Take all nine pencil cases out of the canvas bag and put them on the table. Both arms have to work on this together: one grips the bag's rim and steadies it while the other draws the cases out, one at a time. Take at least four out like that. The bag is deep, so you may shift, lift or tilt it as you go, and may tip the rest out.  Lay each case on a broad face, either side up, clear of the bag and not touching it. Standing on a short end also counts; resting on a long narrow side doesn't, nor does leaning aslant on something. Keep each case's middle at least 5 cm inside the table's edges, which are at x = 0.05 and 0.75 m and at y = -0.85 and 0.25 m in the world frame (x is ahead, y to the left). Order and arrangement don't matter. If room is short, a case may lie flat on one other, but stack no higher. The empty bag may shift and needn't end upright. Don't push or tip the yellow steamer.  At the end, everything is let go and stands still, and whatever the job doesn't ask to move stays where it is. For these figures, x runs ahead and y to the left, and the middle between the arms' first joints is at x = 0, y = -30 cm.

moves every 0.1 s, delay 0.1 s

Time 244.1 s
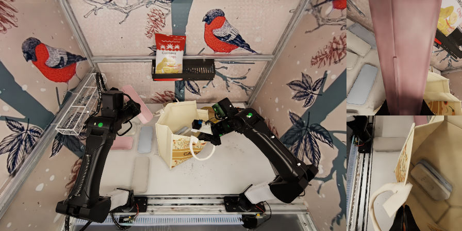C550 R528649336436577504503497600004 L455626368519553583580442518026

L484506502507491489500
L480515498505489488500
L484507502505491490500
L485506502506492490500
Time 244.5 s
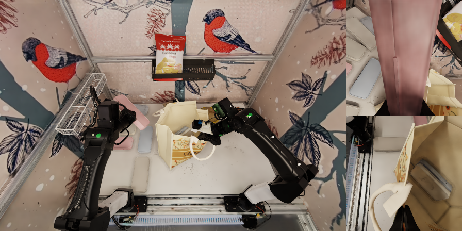C550 R528649336436577504503497600004 L449635363514554583572437529026

L485509502505491490500
L481518498504489489500
L486510501504492491500
L485510502505492491500
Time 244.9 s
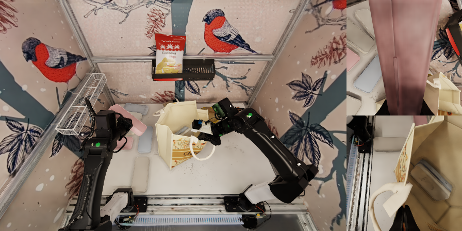C550 R528649336436577504503497600004 L443644358510556582562432539026

L484512503505491490500
L481521499503490489500
L486513502503492491500
L487512502504493492500
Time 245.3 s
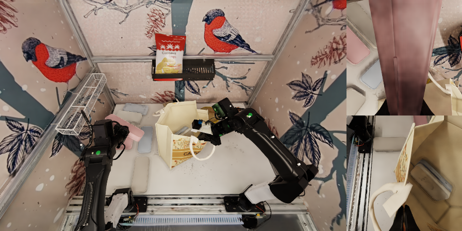C550 R528649336436577504503497600004 L438653354506558581551428548026

L485514502504492491500
L481523498503490490500
L485515502504493492500
L485514503504494492500
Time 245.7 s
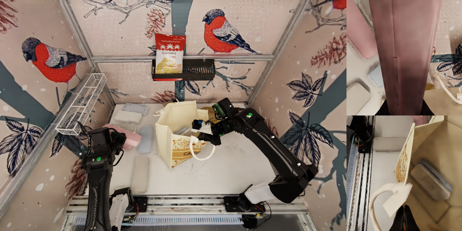C550 R528649336436577504503497600004 L433661350503561579540426555026

L483514503504494492500
L479521500503492491500
L485515503503494493500
L483514504503496493500
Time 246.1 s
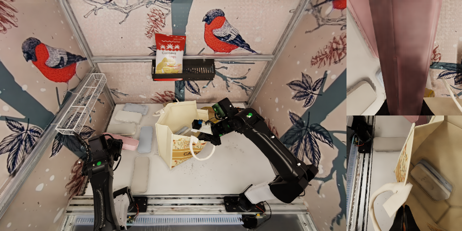C550 R528649336436577504503497600004 L427672345500564577525426562026

L478514504504496493500
L472521502503494493500
L479517504502497495500
L480516507502500496500
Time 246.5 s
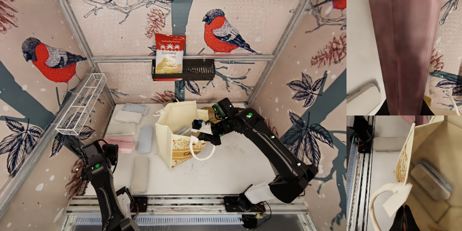C550 R528649336436577504503497600004 L420681342498567574510426567026

L475516509502500497500
L468522508500499497500
L475517508
L479519511502502500500
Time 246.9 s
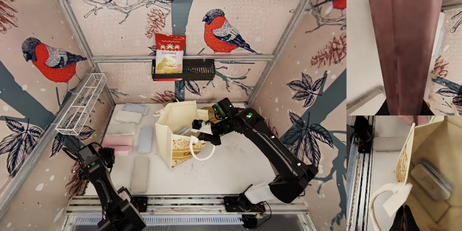C550 R528649336436577504503497600004 L413689341499571570499430571026

L481519512503503502500
L480524512502502501500
L483516511503502502500
L487511511505502504500
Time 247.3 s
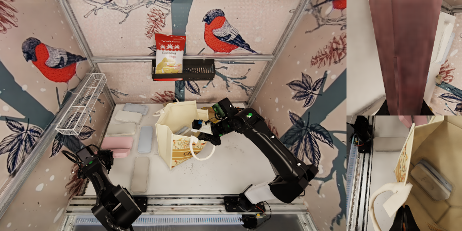C550 R528649336436577504503497600004 L409698341501574567496433574026

L490509511506503504500
L491511510505503504500
L492511509504503503500
L492508509505502503500
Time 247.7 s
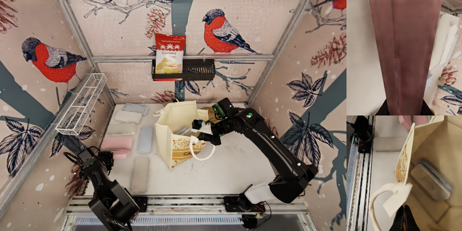C550 R528649336436577504503497600004 L408702342501574567496433574026

L492506509505502503500
L493506509505502503500
L493506508504502503500
L494507508504502502500
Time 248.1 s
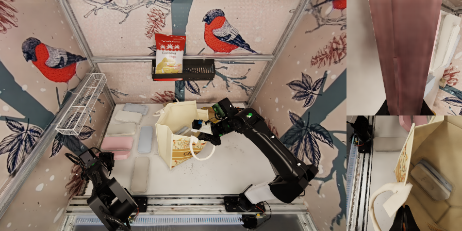C550 R528649336436577504503497600004 L408706342500574568497432574026

L494504507504502502500
L494502507504502502500
L494499507504502502500
L494499507504502502500
